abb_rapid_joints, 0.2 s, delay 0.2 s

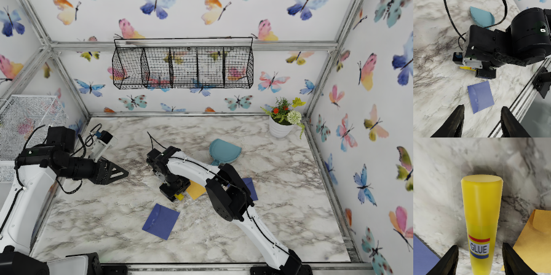R joints 49 142 121 -72 1 3, 289 58 14, -3 -3 -100, 75 -66 0, 48. L joints 6 73 72 -69 46 25, 254 210 247, 30 -68 -67, -56 -70 45, 40. Camera -126 -58 876, 64 0 -77, 0 -100 0
T_ROB_R: MoveAbsJ [49.3,141.8,120.9,-71.9,0.7,2.9], vmax, fine, tool0;
T_ROB_R: g_MoveTo 48.4;
T_ROB_L: MoveAbsJ [6.0,72.5,71.7,-69.3,45.6,24.9], vmax, fine, tool0;
T_ROB_L: g_MoveTo 39.7;

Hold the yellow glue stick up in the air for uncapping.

T_ROB_R: MoveAbsJ [49.4,141.4,120.8,-70.8,0.9,2.9], vmax, fine, tool0;
T_ROB_R: g_MoveTo 49.3;
T_ROB_L: g_MoveTo 39.8;
